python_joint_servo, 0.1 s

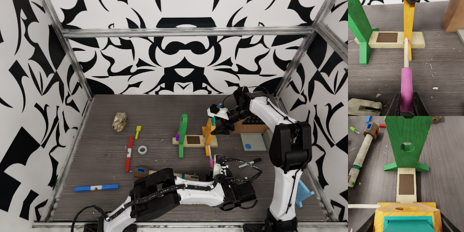R joints 8 121 102 -63 -49 -80, 413 -115 145, -2 76 -66, 100 3 1, 68. L joints -77 126 90 -37 -58 -68, 228 -106 80, 85 5 -53, 3 -100 -6, 15. Camera -126 59 882, 63 0 -78, 0 -100 0
right.servo_j([0.144, 2.119, 1.787, -1.092, -0.850, -1.388])
right.gripper.move(0.068)
left.servo_j([-1.353, 2.201, 1.570, -0.648, -1.004, -1.195])
left.gripper.move(0.015)

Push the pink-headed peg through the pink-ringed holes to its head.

right.servo_j([0.149, 2.130, 1.782, -1.076, -0.848, -1.385])
right.gripper.move(0.054)
left.gripper.move(0.000)
